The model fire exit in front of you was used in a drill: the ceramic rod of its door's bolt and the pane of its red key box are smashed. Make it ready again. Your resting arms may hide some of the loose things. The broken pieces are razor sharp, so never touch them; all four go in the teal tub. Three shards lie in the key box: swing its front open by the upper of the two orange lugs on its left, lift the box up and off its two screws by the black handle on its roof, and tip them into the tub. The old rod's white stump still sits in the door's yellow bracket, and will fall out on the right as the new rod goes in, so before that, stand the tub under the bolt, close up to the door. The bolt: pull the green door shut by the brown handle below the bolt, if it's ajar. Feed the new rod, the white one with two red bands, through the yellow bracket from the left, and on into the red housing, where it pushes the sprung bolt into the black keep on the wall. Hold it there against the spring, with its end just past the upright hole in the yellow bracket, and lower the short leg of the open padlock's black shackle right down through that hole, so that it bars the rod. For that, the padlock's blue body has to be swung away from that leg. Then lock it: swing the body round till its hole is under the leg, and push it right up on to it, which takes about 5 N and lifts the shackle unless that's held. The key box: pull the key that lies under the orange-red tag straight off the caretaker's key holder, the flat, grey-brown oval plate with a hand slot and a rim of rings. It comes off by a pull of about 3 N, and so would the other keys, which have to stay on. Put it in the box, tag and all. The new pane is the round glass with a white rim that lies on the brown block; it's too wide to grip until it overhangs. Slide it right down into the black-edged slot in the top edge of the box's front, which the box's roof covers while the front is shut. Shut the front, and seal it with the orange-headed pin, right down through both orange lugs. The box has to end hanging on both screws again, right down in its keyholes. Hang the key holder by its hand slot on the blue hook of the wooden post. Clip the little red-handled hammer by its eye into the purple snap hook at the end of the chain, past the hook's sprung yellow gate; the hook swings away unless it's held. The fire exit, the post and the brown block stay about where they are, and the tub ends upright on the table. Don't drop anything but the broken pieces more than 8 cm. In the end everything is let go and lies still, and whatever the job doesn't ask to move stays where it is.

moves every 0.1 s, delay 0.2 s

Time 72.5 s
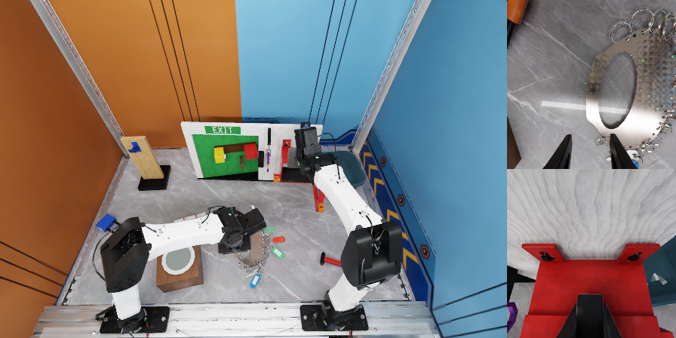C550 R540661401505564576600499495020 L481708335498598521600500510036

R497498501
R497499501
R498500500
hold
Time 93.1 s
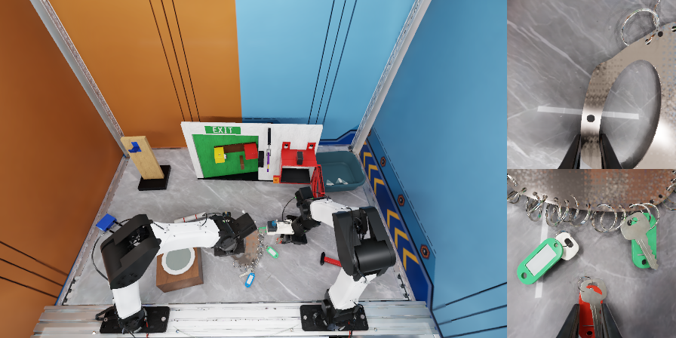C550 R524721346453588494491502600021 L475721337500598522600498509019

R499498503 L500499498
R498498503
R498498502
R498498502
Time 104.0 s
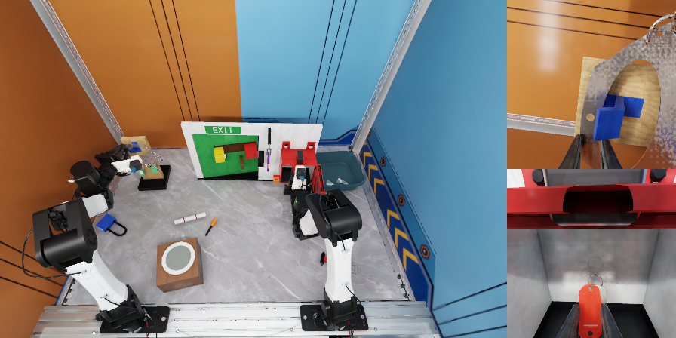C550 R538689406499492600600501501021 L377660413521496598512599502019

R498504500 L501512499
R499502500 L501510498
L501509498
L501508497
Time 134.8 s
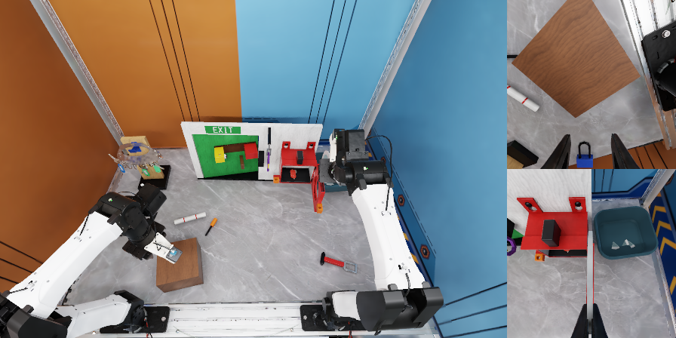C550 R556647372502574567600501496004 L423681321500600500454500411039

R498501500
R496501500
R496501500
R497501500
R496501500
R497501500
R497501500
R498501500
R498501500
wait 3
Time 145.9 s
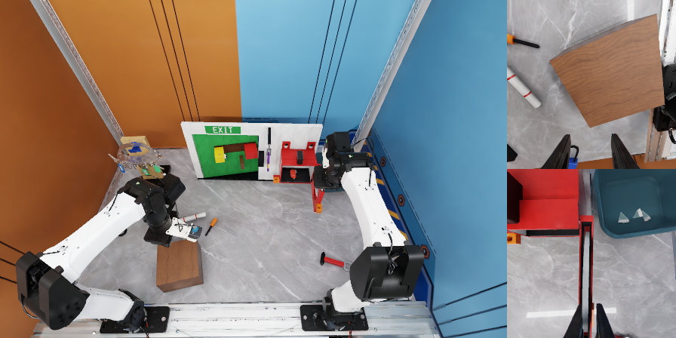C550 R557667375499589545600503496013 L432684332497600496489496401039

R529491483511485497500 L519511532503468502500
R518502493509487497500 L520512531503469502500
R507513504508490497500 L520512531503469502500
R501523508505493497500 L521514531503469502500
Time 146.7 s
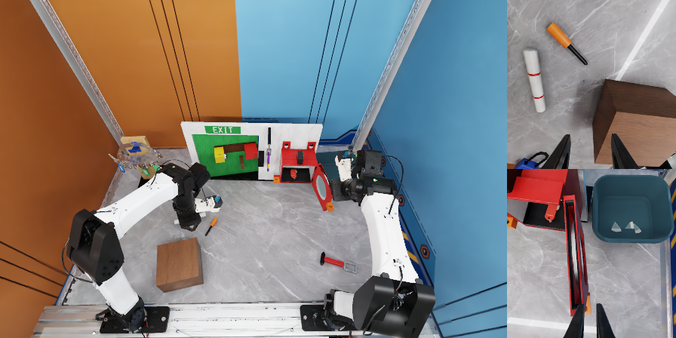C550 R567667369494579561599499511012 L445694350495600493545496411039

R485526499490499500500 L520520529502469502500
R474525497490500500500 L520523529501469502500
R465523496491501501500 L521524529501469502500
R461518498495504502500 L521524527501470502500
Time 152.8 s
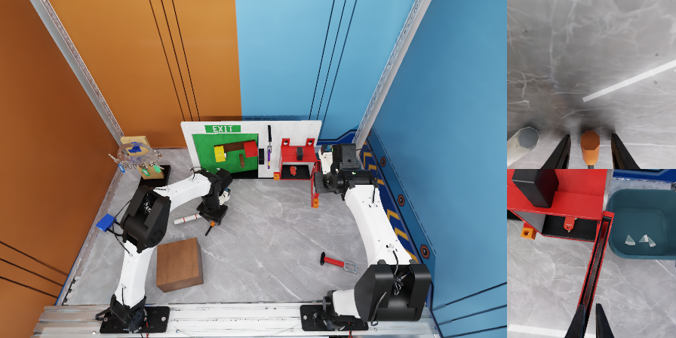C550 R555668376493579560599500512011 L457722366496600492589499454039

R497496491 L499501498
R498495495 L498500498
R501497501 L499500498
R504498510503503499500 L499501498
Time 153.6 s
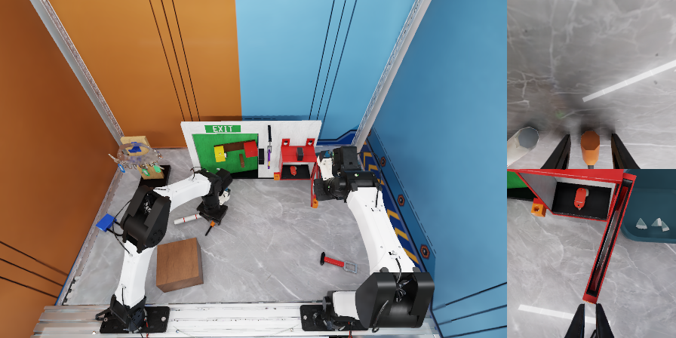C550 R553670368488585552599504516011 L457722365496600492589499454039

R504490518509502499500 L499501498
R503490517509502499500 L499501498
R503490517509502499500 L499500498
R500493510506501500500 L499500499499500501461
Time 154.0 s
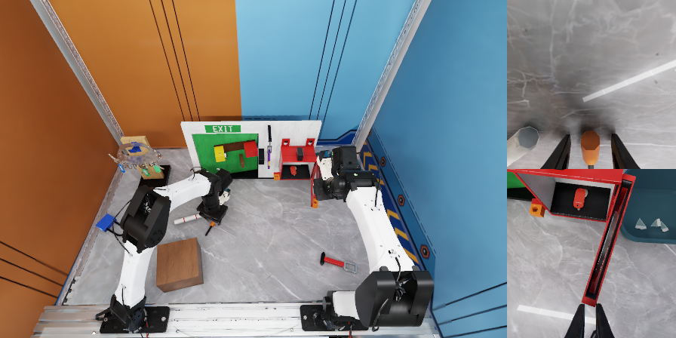C550 R553670369489585552599504516012 L457722365496600492589499454039

R497496503504499500500 L499501499499500501461
R495499496502498501500 L501501500499500500481
R494501490499497501500 L503500502500500499486
R494501490499497501500 L503500502500500499486
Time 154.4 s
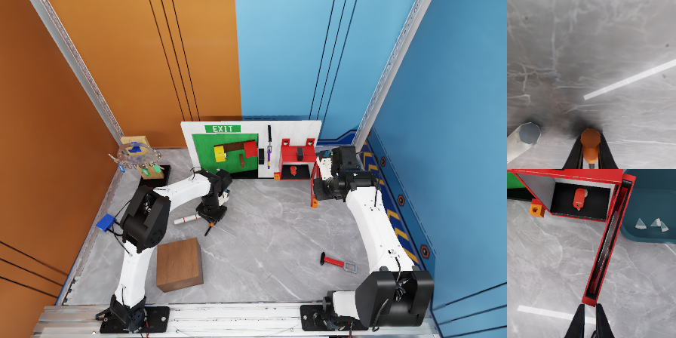C550 R553670369489585552599503515012 L456722365495599491589501454014

R495501490499497501500 L503500502500500499486
R506503488500498501500 L503488502
R516505487501498500500 L502476501
R521506486 L502462502
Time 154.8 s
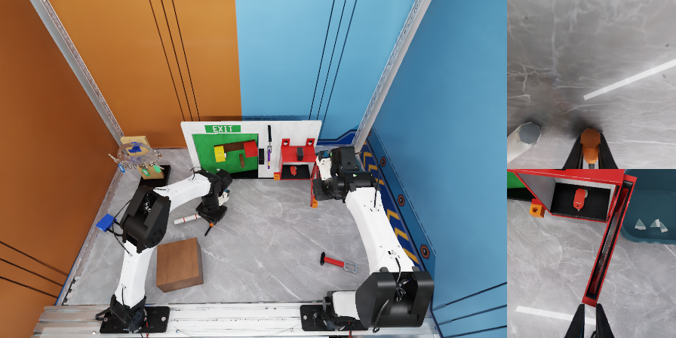C550 R553670368489585552599503516012 L456722364494599490589500454014

R520504487502497500500 L503452505503500498490
R512502489502495500500 L504449507504500497490
R505503496502494501500 L503459505505500497490
R502503503501494501500 L503469504505500497490
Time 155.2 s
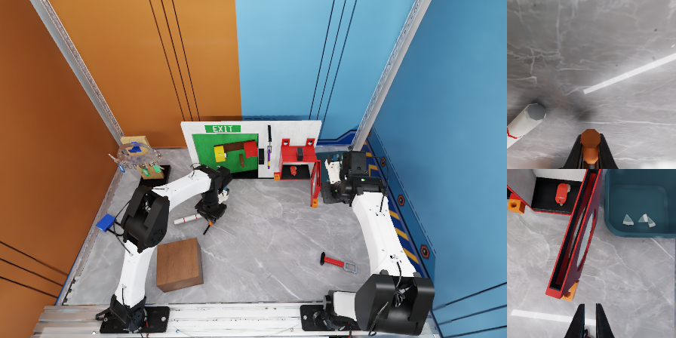C550 R562672367493584554599500512012 L456714364492599486589500454014

R498504508501495502500 L503475504506500497490
R496507509499495502500 L504476507507500496490
R495506509499495502500 L505476509507500495490
R494501505500495502500 L506477510508500495490
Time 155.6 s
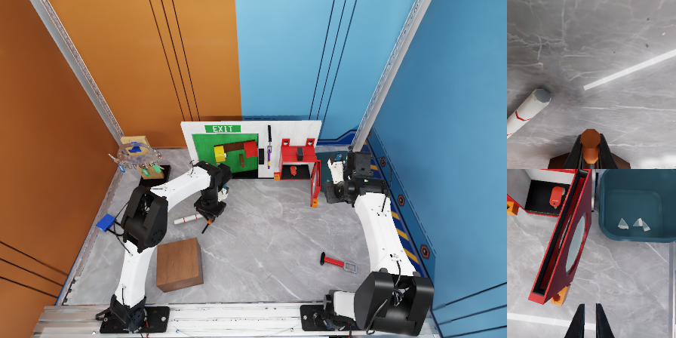C550 R563674370493584555599499513012 L455713362491598484589500454014

R495498505501496502500 L506478509507500495490
R495496505501496502500 L505484507506500496490
R496497507500496502500 L503492505503500498490
R496497507500496502500 L501500503
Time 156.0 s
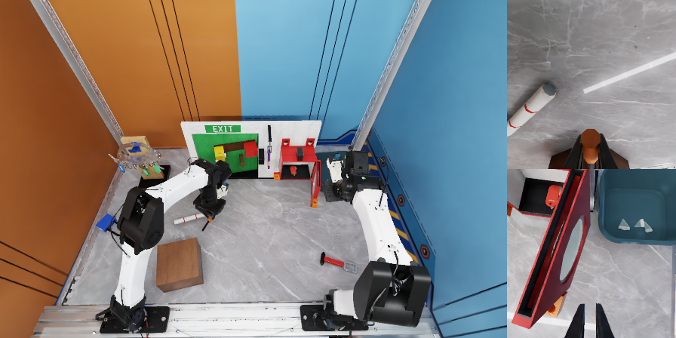C550 R564675372493584554599499514012 L456706364495599490589500454014

R496496506500496502500 L501504502
R495496502501496502500 L500505501
R495495500501496502500 L500505500
R495495498500496502500 L500505500
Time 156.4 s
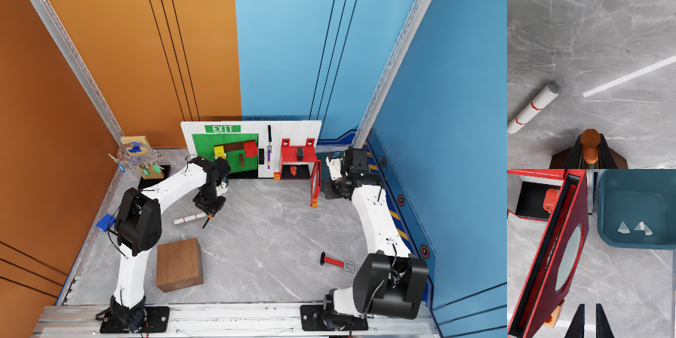C550 R564676374493584554599499514012 L457706365496599491589500454014

R495496497500496503500 L500505500
R494496497500496503500 L500505500
R494496497500496502500 L500505500
R495496497500497502500 L500505500
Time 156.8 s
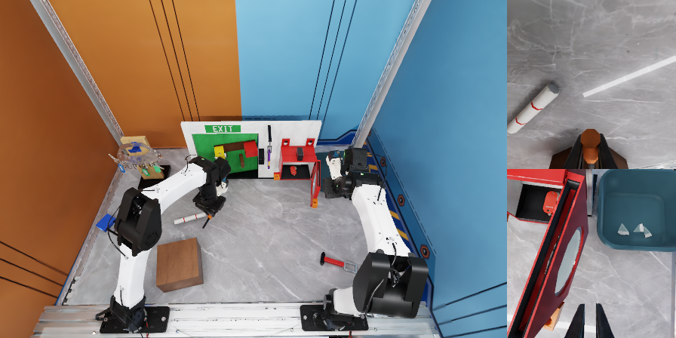C550 R563675375492583555599500514012 L457706365496599491589500454014

R497497497 L500503500
R498499496
R499500496
R500500497
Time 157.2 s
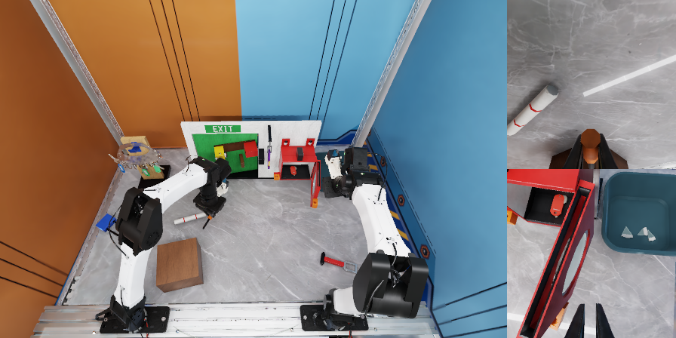C550 R562675375489583555598501517012 L457707365495599490589500454014

R500499498
R501499499
R501498499
R501498500
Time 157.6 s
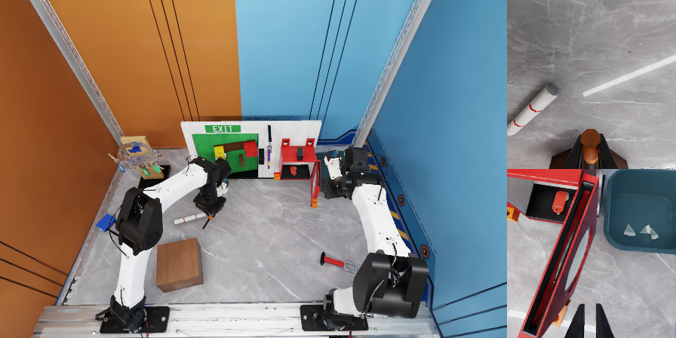C550 R562675374489583554598502517012 L457707365495599490589500454014

R501498500
R501498500
hold
hold
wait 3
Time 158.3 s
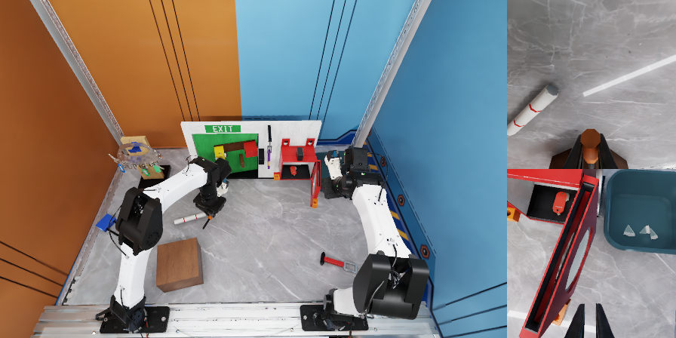C550 R562675374489583554598502517012 L457707365495599490589500454014

R493500501 L506491504508499497490
R486499501 L513482508515498495490
R477498501501502499500 L517473512522496492490
R469498502503504500500 L520462515526496491490
R466498504505506500500 L521457519529494490490
R465501507506508501500 L520459521530494490490
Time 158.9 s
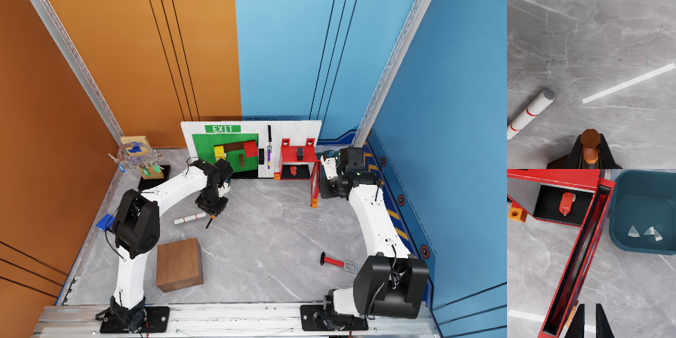C550 R556674374489583555598501518012 L461703365500600502589501455014

R465505512506508502500 L519462521529493490490
R466506516506509502500 L519462522529493490490
R468506522507509502500 L520459524530493489490
R469508527507510502500 L520457525531492489490
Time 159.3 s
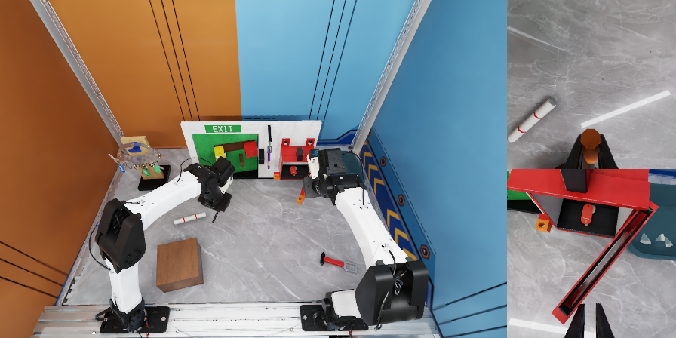C550 R543671376491579560599500515012 L468694369509596528591504459014

R472509533507509502500 L520455525532492488490
R474505537507509502500 L520453526533492488490
R478499541509509502500 L519451526533492487490
R480495543510509502500 L519448526533492486490
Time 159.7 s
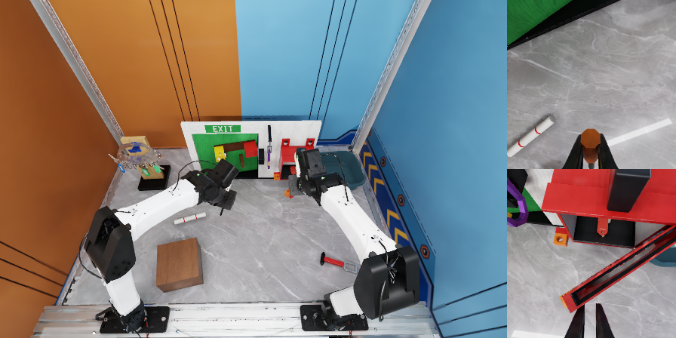C550 R534675382494578562600500510012 L474686373514585550593507463014

R485495539510508501500 L519445526534492485490
R489494536510507501500 L519443525534492485490
R492495532509506501500 L519441524535491485490
R493495531509506501500 L518439523535491484490
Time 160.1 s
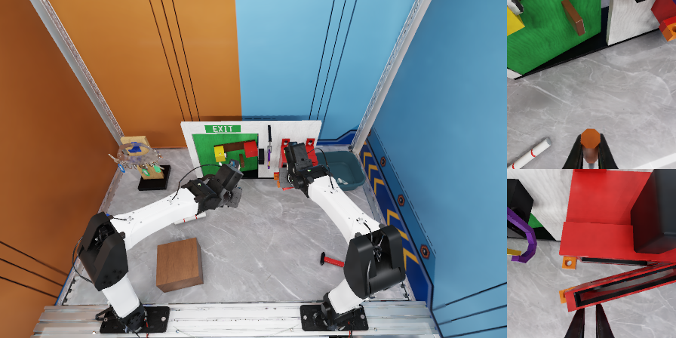C550 R529675389496575566600501506012 L479680377517572567594508467014

R494496525507505501500 L511447519528493486490
R495497519506504500500 L508447517526493487490
R497497514505503500500 L507447516525494488490
R497497512505503500500 L507449514525494488490
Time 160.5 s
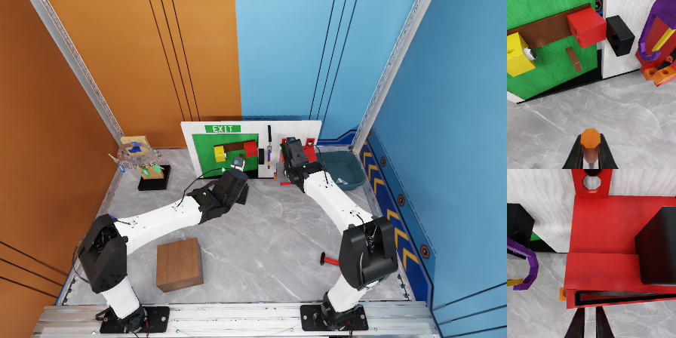C550 R528674394497573568600501503012 L485673381520554582596507473014

R497498512505503500500 L505457510520495490490
R497499511505503500500 L504462508518496491490
R497499510504502500500 L503465508517496492490
R498499507503501500500 L503469507516496493490
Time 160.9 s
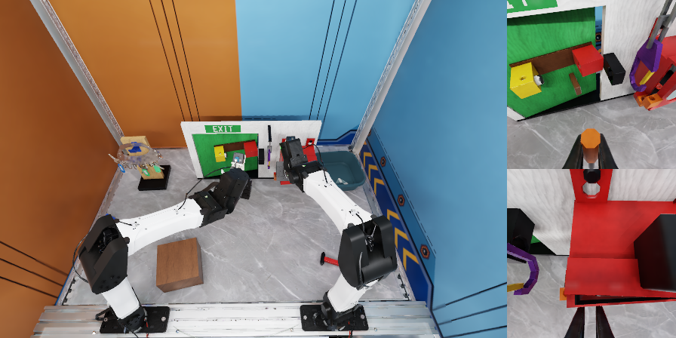C550 R528674395498572569600501502012 L488665384520541589597504476014

R498499504 L503471506515496493490
R499499502 L503474506514496494490
L503477506513496494490
L503480505512497495490
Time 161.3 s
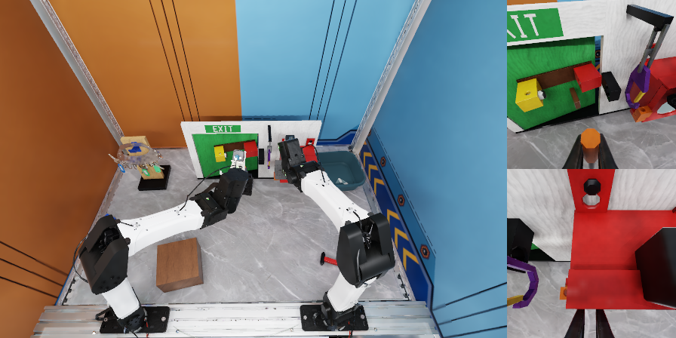C550 R528674397499570571600500501012 L489660386520530593597503478014

L501483504510497495490
L500484503508498496490
L499486502507498496490
L498487501506498497490
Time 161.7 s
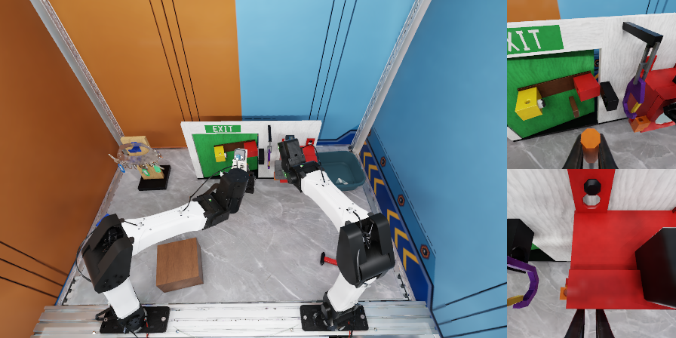C550 R528674397499570571600500501012 L490658387520526595598503479014

L498488501506498497490
L498489501505498497490
L499490501505498497490
L500490501504499497490
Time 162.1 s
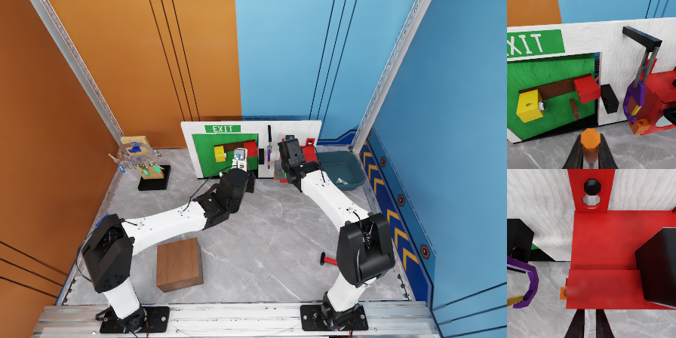C550 R528674397499570571600500501012 L490657387519523595598503480014

L500493500503499497490
L500496500
hold
hold
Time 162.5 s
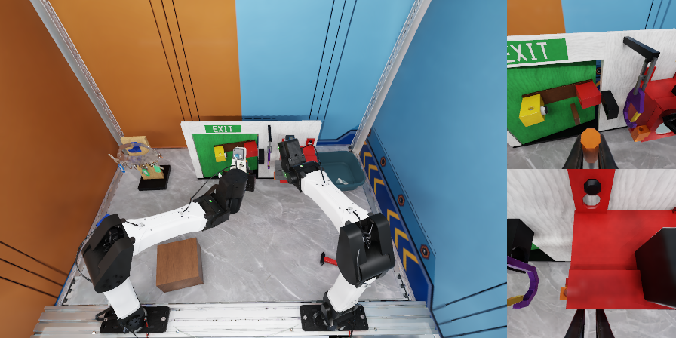C550 R528674397499570571600500501012 L490655387518520596598501481014

hold
hold
R499500485500500501528
R499501470500501501528
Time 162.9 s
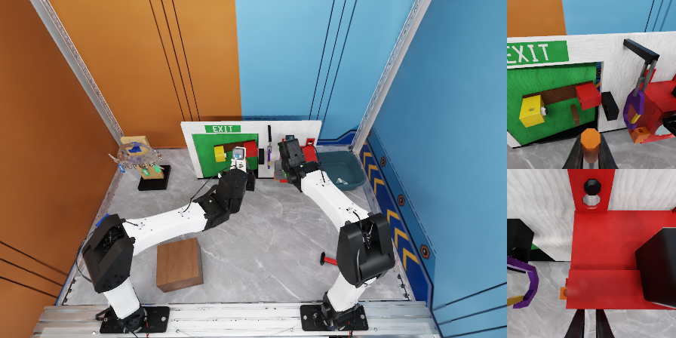C550 R528674397499570571600501501018 L490655387518519596598501481014

R502502469499501500515
R511507458496508502500
R517512454494515504500
R518518458492515503500
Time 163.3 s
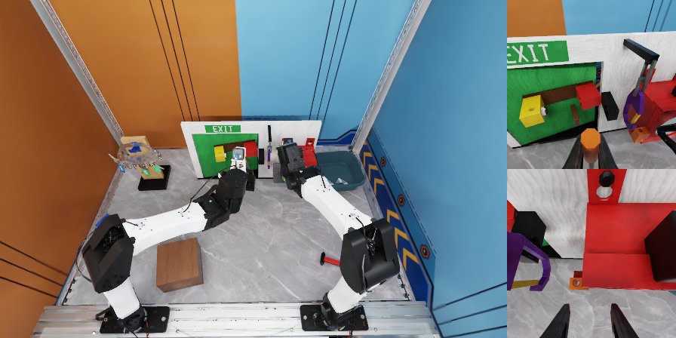C550 R526672391497568574600504501039 L490655387518519596598501481014

R521523459490519504500
R525526460488523505500
R530532455485526506500
R531533451484528506500
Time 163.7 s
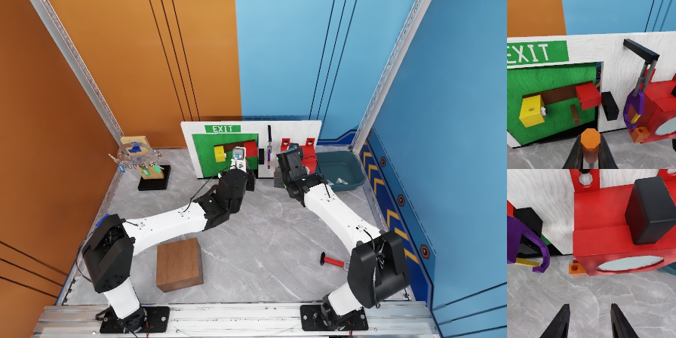C550 R528674385502570572598512486039 L490655387518519596598501481014

R533532450485529506500
R534533449485529506500
R534533448484529506500
R534532448484529506500
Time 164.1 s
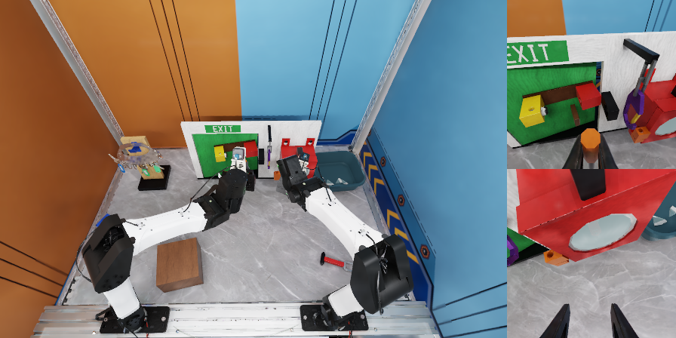C550 R533679378509575566591520465039 L490655387518519596598501481014

R534531447484530506500
R535532445484530505500
R536531445483530505500
R536531444483530505500
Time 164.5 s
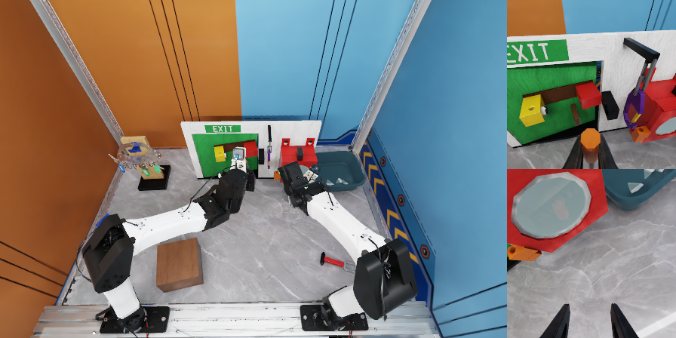C550 R538685369514582555575527440039 L490655387518520596598501481014

R535530444483529505500
R533531442482529506500
R531530441482528507500 L515499501
R529530440481528507500 L530500502
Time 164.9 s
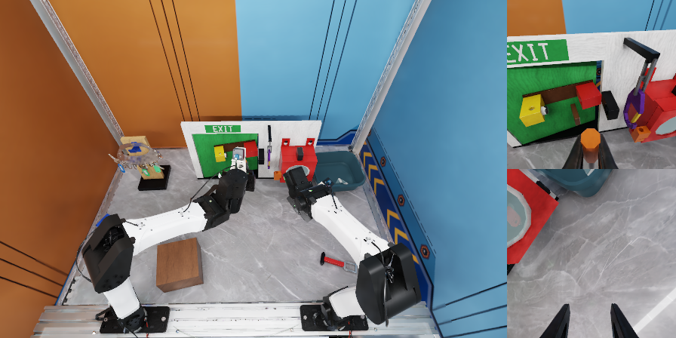C550 R544690362519587545554529421039 L490655387518520596598501481014

R523525447483520504500 L528499502
R522525447483520505500 L532502504
R522526445483521505500 L531502505
R521523449483517503500 L524499507
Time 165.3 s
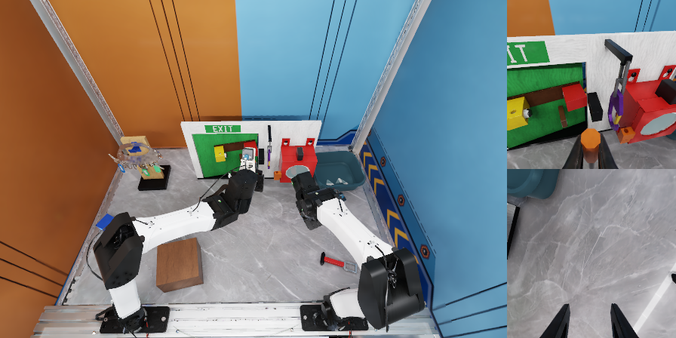C550 R549694356519591536534528410039 L501656386521520596598501478014

R520523446482518504500 L527501506
R520524444482520506500 L531503505499498501490
R519522447483517504500 L525501506
R518523444482518505500 L528503504
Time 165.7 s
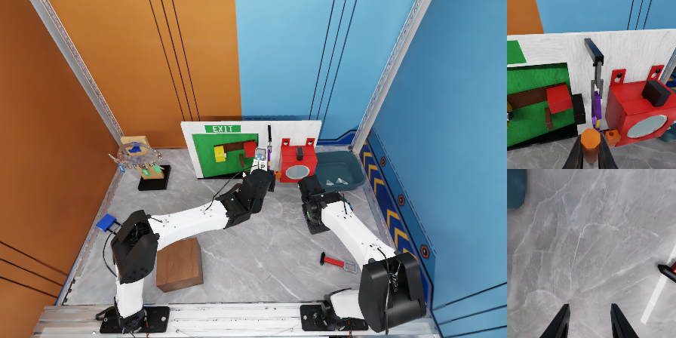C550 R553697351518594530519526405039 L509655388521519596598500478014

R517523443481520506500 L530505504499497502490
R515522446482516505500 L524503506499497501490
R516522443481518505500 L513506503499497502490
R515523441481519507500 L499508502499497503490
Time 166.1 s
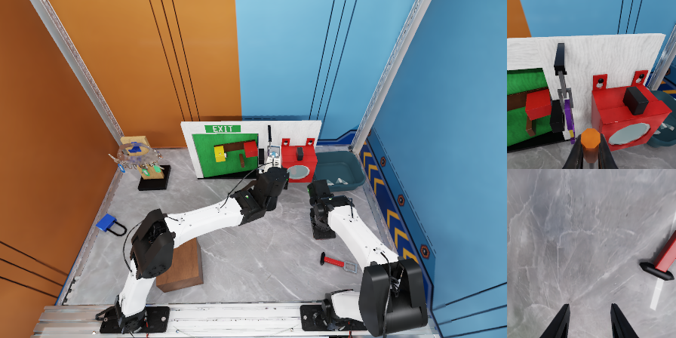C550 R557701346515596523500523403039 L520654388522519596597499478014

R517525436480523509500 L496504513500496502490
R517526433479524510500 L495504523500496501490
R508520442481517508500 L496504523500497501490
R501514450483510505500 L494507527500497501490
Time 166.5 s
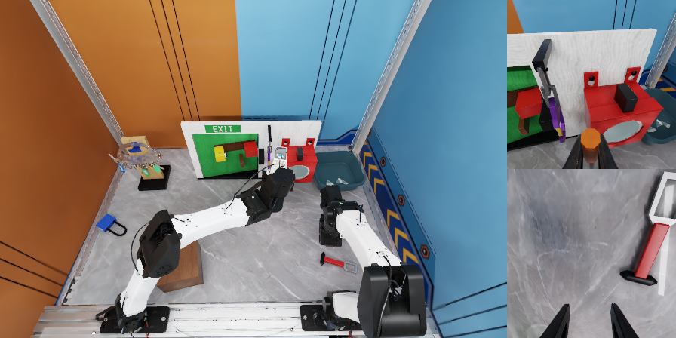C550 R563706340511598515479517404039 L522656388522520595598500478014

R496510458484504503500 L496508526
R496509459484502502500 L499506522
R496509459484502502500 L500507520
R497509458484502502500 L500509517
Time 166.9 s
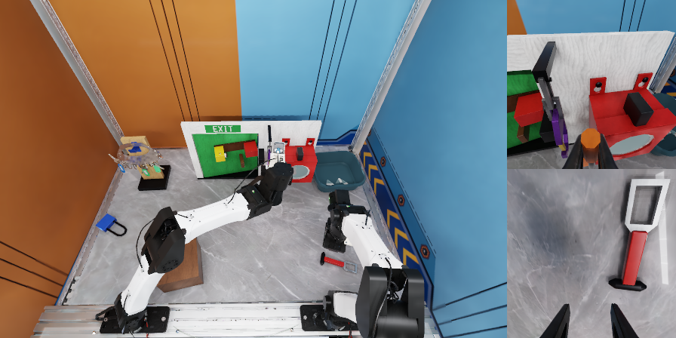C550 R565707337508599513471515405039 L520657395519520596598499480014

R497508461485502501500 L500508516
R498505468488501501500 L500508514
R498502477490501501500 L499507513
R499501483492500500500 L499507511
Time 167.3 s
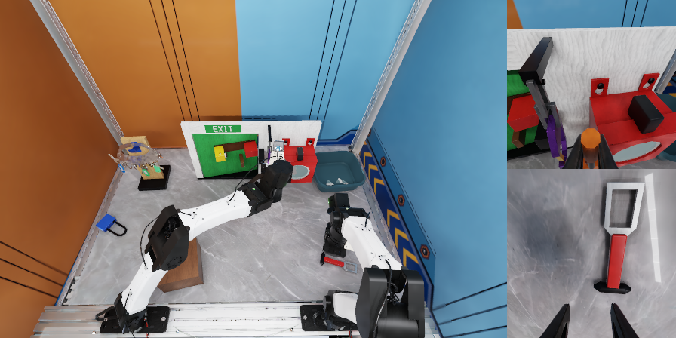C550 R564709331507600505470507405039 L521660398520521596598499480014

R499501488494500500500 L499508511
R500500492497500500500 L499510511
R500500496 L499509510
L498507509
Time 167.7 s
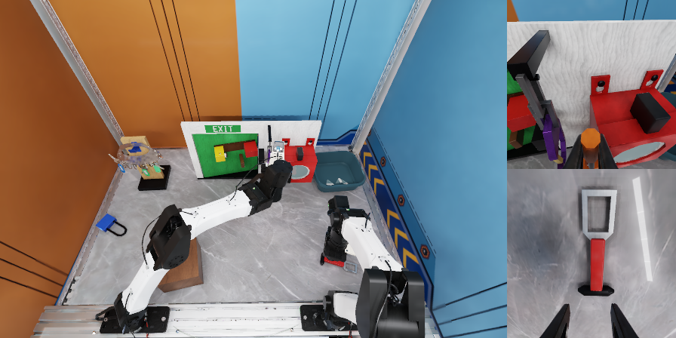C550 R564709328507600500469502405039 L521661399520522596598500480014

L498506508
L498506508
L498506508
L498506508
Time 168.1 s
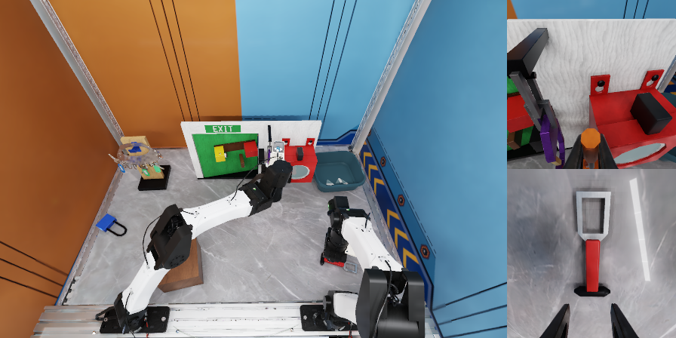C550 R564709327507600499469501405039 L521661399520521596598499480014

L498506507
L499504505
L500500502
L501497500
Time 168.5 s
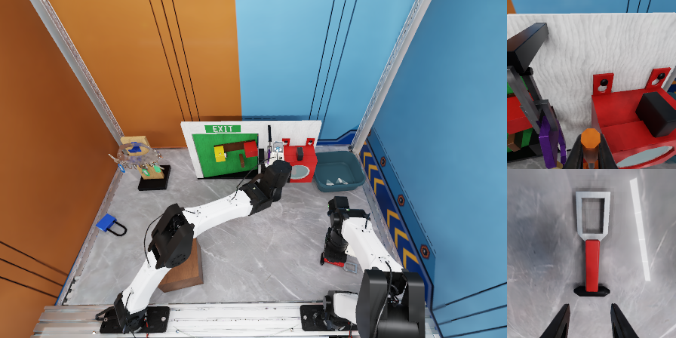C550 R564709327507600500469502405039 L520663401519521596598501481014

L501497499
L501497499
L501498499
L500498499
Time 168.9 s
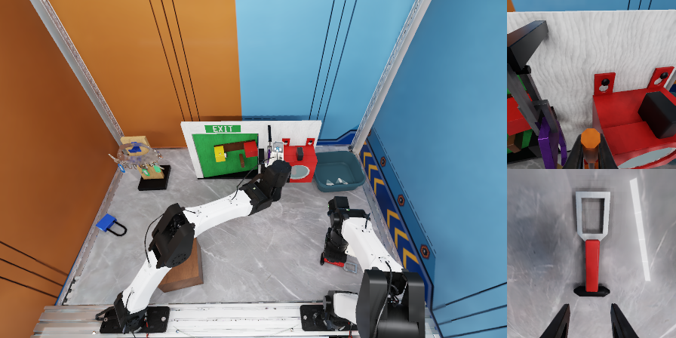C550 R564709327507600500469502405039 L520663401519521596598501481014

L500498499
hold
L500498499
hold
L501502500
L501505501
L501508502501501500490
L501511501
L500516501
L500519501
L500517501
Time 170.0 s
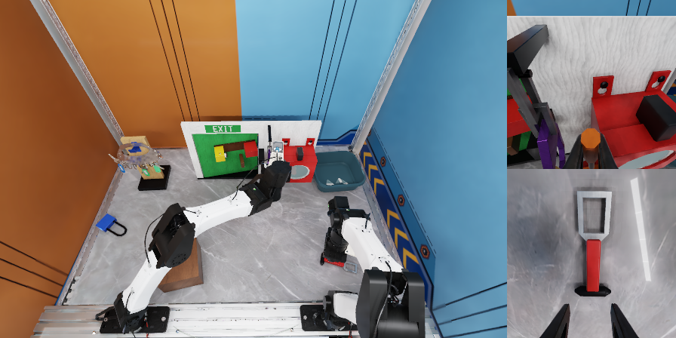C550 R564709327507600500469502405039 L520663401519519596598500480014

L500515501
L499513501
L499513501
L499513501
